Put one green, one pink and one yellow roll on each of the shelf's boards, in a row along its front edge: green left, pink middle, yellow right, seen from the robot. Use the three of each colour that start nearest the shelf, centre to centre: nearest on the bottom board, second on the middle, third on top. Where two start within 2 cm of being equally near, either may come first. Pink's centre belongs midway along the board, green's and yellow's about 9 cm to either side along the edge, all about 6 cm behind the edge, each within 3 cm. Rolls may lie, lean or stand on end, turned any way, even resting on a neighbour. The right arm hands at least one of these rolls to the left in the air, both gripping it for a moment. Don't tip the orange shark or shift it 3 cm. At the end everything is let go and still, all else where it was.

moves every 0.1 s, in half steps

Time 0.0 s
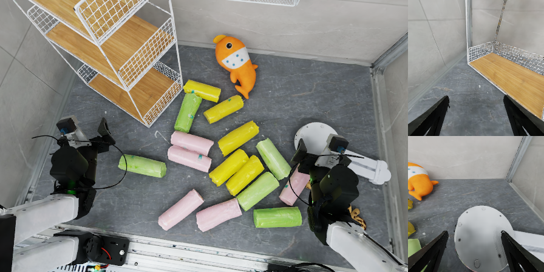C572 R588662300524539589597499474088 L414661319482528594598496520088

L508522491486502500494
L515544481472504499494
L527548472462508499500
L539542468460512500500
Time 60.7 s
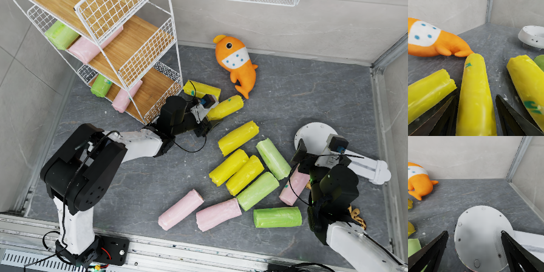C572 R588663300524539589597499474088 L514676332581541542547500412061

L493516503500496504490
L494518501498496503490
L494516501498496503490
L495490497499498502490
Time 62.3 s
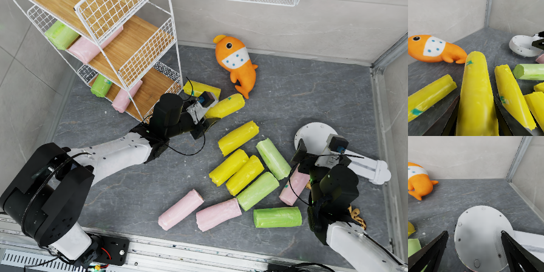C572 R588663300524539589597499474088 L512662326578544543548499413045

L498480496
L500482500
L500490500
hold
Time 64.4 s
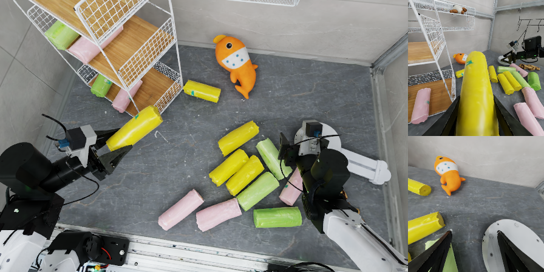C572 R569659309496545589600495507075 L454628295579519558559498420046

R349498550480424487500 L419460471501494491500
R349502545479422484500 L418448497505484496500
R351500542482422484500 L416436519508476498500
R352498540485422483500 L416430548509468501500
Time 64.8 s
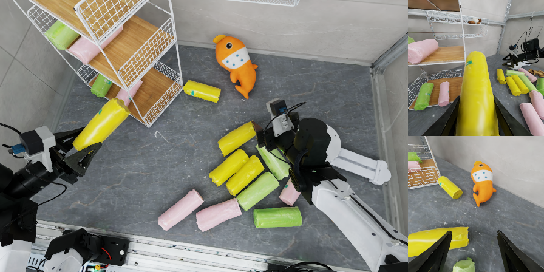C572 R546655321467550580590489543075 L438620295570515570571500429046

R354500539486422481500 L414428571506462502500
R355500540491422480500 L436432587503468502500
R357498541497424479500 L451436602503472502500
R364506541508428477500 L482438612503482502500
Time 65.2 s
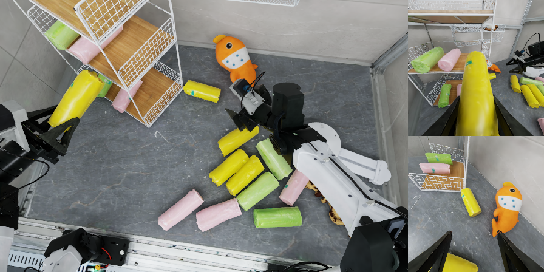C572 R526650331448553567570482569075 L430612305560514578579500439046

R370514542516432475500 L508438620505488503500
R389536543520440477500 L533440622511492502500
R405552548520448477500 L546444620513492501500
R430568545517460480500 L550468606513494499500
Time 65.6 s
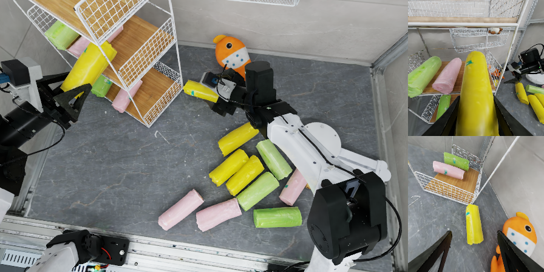C572 R507652344435551556543465583075 L438606324562515577578500438046

R446574543515468484500 L546482594512494500500
R465570528507478490500 L537496576510494499500
R478560519500486496500 L531502563510496499500
R485538505497492498500 L521504552510496499500
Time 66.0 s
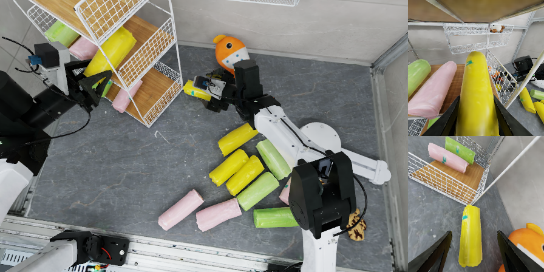C572 R503662350433553553534459585075 L446610333563515576577499437046

R488518500497494501500 L518506545509498501500
R488508497497494501500 L514506538506498502500
R488506497497494501500 L512510534
R489508495497494501500 L507506526504498500514
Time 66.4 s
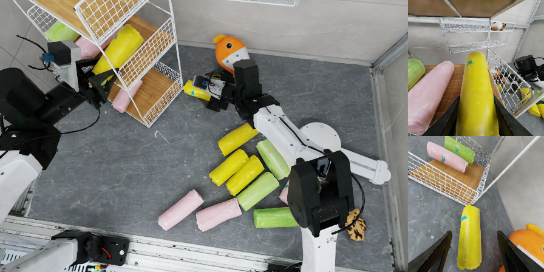C572 R503662351433552553534458584075 L449612336563515576577500436048

R490514493496494500500 L505506522
R491518492494494501500 L501506520500498500496
R493516493496496500500 L501510517497498501494
R494510494 L501512517497498501520
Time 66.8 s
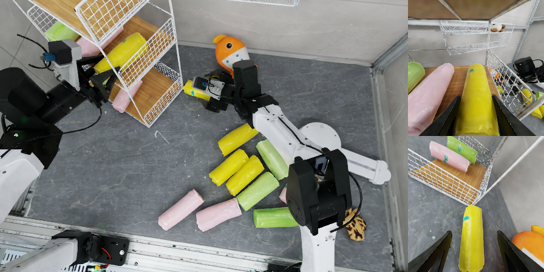C572 R502664350432553551532460586075 L449612336563513576577501436049

R495500497 L499512516497498501524
R498496499 L501512517497498501511
R500496500 L501512517
R502496501 L499508516
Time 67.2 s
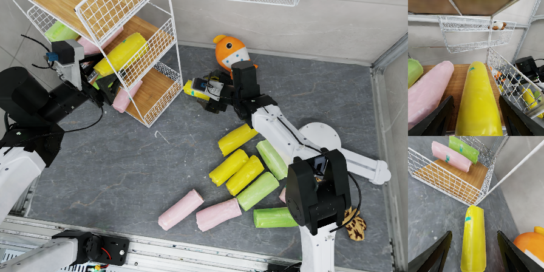C572 R501664349432554550532460586075 L449614338563515576577500436073

R502496501 L498498511
R502496501 L498490506
R502496501 L499492502
R502496501
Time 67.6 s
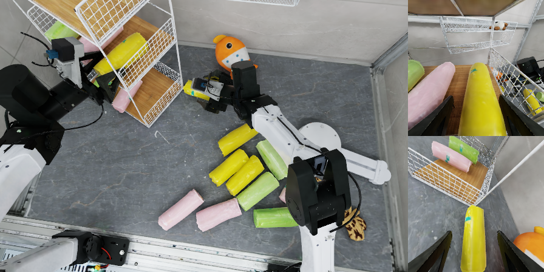C572 R501664349432554550532460586075 L449613339563514577577500437073

R502496501
R502496501
R502496501
R502496501
R502496501
R502496501
R502496501
R502496501
R502496501
hold
R503496502496508500505
R506496502492516497505
R509496504489528495500
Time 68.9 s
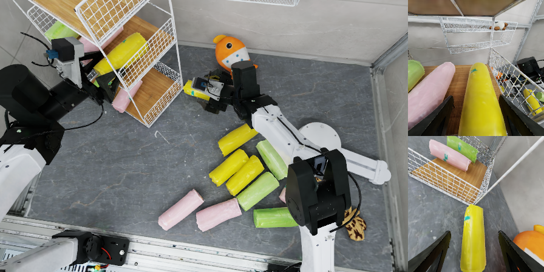C572 R502665350434555551534461585079 L449613339563514577577500437073

R512496503483536494500
R512504503484532495500
R516510505486528496500
R520520513492520497500
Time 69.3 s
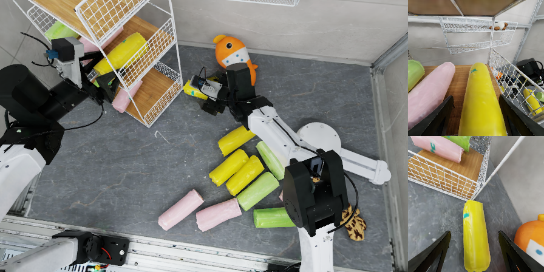C572 R502668350441560555542465584079 L449613339563514577577500437073

R520534517496514500500
R517542518496510500500
R514552519497508501500
R512558518496506500500
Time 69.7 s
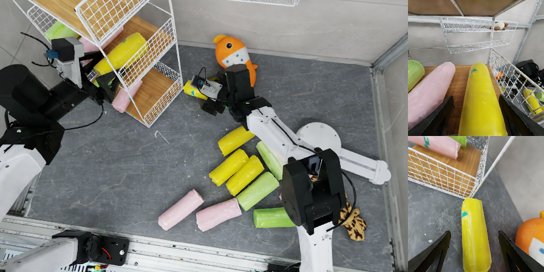C572 R503671351443560556545466583079 L449613339563514577577500437073

R512554518497506501500
R512538518498506499495
R509524515500506500495
R506514513502504501490
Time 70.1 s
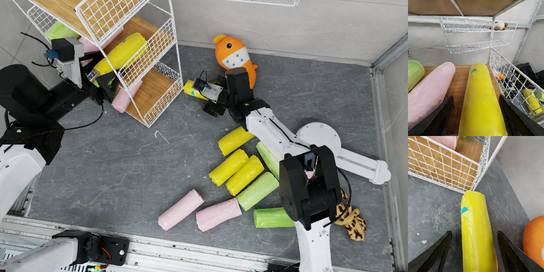C572 R504675352444561556545466583074 L449613339563514577577500437073

R506514513502504501490
R505514510500504500490
R505516510500504500490
R506516509498504499490
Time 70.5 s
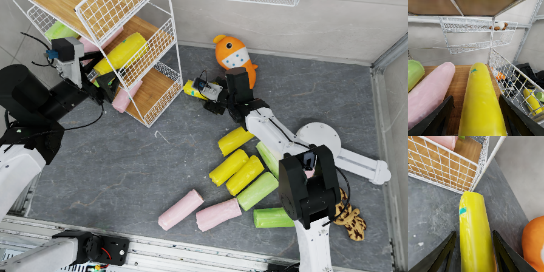C572 R504675353444561556545466582058 L449613339563514577577500437073

R506512506498504499490
R503508502497502501490
R501506498497502501490
R503486495497500501490
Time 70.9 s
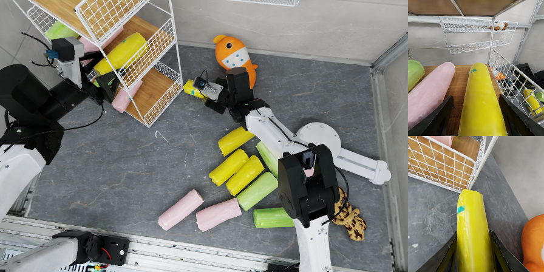C572 R505676354445561557547466581048 L449613339563514577577500437073

R507464493498500499490
R519430486498500499490
R530398479498500499495
R538380474500500500495
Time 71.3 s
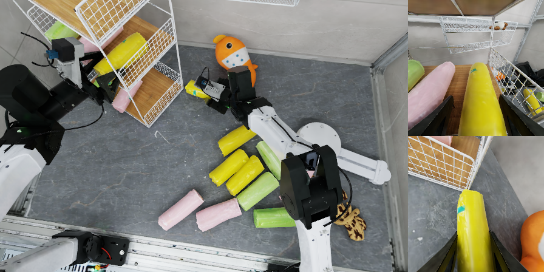C572 R508674353446563556548468582047 L449613339563514577577500437073

R538368474504498500495
R521390478508496503505
R507424478506494502500
R497456479503492502500
